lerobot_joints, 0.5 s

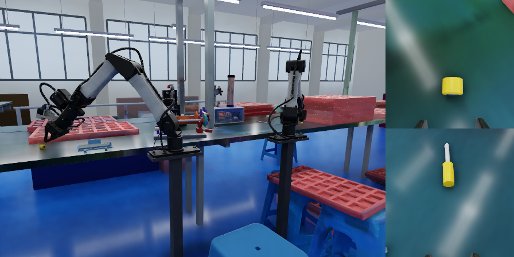R joints -52 110 45 29 6 3, 268 -691 41, 41 -71 -57, -86 -51 1, 29. L joints 54 125 84 -4 -2 -4, 324 773 52, 38 59 -71, 86 -52 3, 37. Camera -882 649 288, 89 -42 -18, -43 -90 0
{"right_j1.pos": -52.5, "right_j2.pos": 109.5, "right_j3.pos": 45.0, "right_j4.pos": 29.4, "right_j5.pos": 6.1, "right_j6.pos": 3.2, "right_grip.pos": 31, "left_j1.pos": 54.4, "left_j2.pos": 125.1, "left_j3.pos": 83.6, "left_j4.pos": -4.1, "left_j5.pos": -1.6, "left_j6.pos": -4.5, "left_grip.pos": 39}

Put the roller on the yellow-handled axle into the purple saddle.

{"right_j1.pos": -53.3, "right_j2.pos": 109.6, "right_j3.pos": 45.3, "right_j4.pos": 33.7, "right_j5.pos": 5.0, "right_j6.pos": 2.7, "right_grip.pos": 32, "left_j1.pos": 54.4, "left_j2.pos": 125.1, "left_j3.pos": 83.6, "left_j4.pos": -4.1, "left_j5.pos": -1.6, "left_j6.pos": -4.5, "left_grip.pos": 40}
